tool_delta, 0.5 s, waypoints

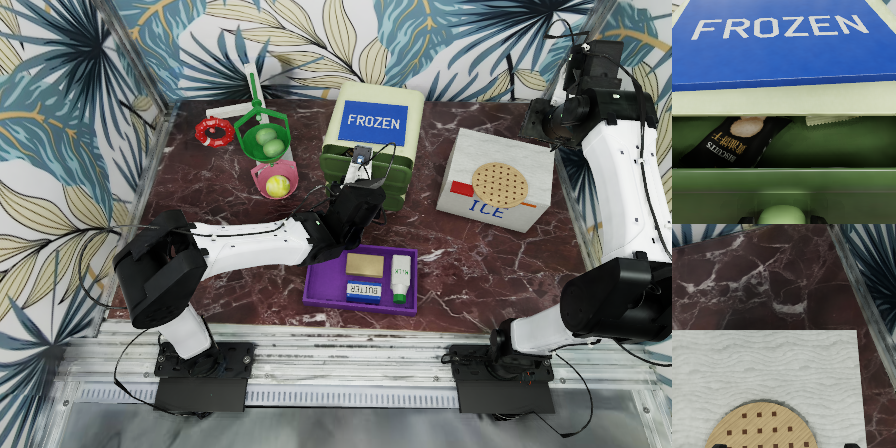R 387 556 510, 19 77 60, 95 1 -32, 50. L 41 650 467, 21 35 91, 97 0 -23, 23. Camera 844, -2 88 48, 100 2 0

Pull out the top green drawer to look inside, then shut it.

R500499500500500500501 L511502528501501501494
